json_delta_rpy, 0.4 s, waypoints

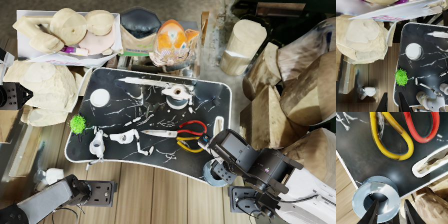R 122 -157 74, 14 16 -98, 78 -63 0, 39. L 271 416 238, 45 -1 -89, 0 -100 1, 17. Camera 68 -5 712, 32 4 -95, 4 -100 -3

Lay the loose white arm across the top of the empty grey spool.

{"right": {"position": {"x": 64.3, "y": 121.5, "z": 29.5}, "rotation": {"roll": 8.7, "pitch": -0.9, "yaw": 25.3}, "grip": 0.31}, "left": {"position": {"x": 0.2, "y": 0.0, "z": 0.1}, "rotation": {"roll": 0.0, "pitch": -0.1, "yaw": 0.0}}}
